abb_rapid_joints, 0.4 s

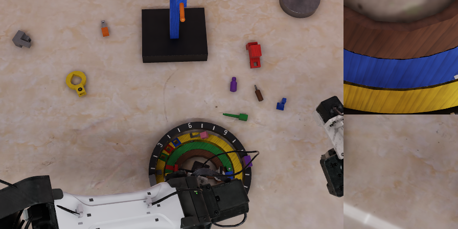R joints -2 54 41 -56 -11 -26, 203 -281 131, 37 18 -91, 43 -90 -1, 0. L joints -73 112 70 -48 1 -52, 99 -20 17, -1 0 -100, -35 -94 0, 0. Camera -6 -1 845, 39 0 -92, 0 -100 0
T_ROB_R: MoveAbsJ [-2.0,53.9,41.0,-55.8,-11.2,-26.0], vmax, fine, tool0;
T_ROB_R: g_MoveTo 0.0;
T_ROB_L: MoveAbsJ [-73.1,111.7,70.0,-48.4,0.7,-51.9], vmax, fine, tool0;
T_ROB_L: g_MoveTo 0.0;

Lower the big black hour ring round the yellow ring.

T_ROB_L: MoveAbsJ [-73.4,109.7,72.4,-53.3,-0.3,-52.6], vmax, fine, tool0;
